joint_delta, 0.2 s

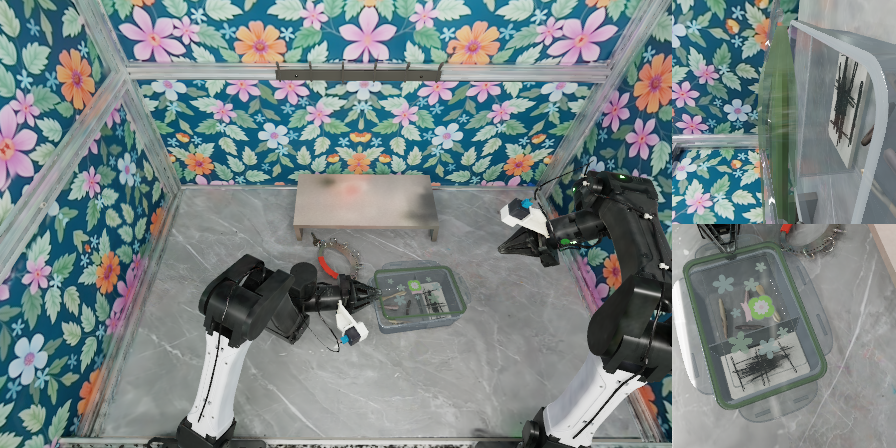R joints -17 106 102 -89 -46 -95, 350 -278 231, 14 70 -70, 98 -20 -1, 0. L joints -28 126 44 74 53 94, 323 -23 85, 13 -99 -10, -6 9 -99, 11. Camera -117 69 886, 63 0 -78, 0 -100 0

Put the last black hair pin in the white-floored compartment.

L504502502498504502515
